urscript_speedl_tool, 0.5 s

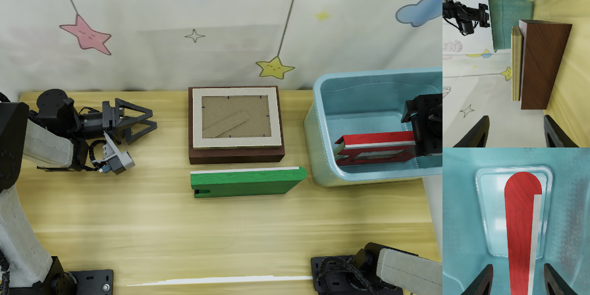R 387 554 217, 3 99 13, 7 13 -99, 55. L -140 648 281, 99 2 14, -2 100 -2, 60. Camera 721, 3 95 32, 100 -3 0

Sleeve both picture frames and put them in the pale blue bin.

speedl(in_tool([0.001, 0.000, 0.003, -0.01, 0.00, 0.00]), a=5) # right
rq_move(102) # right
speedl(in_tool([0.000, 0.000, 0.000, 0.00, 0.00, 0.00]), a=5) # left
rq_move(93) # left
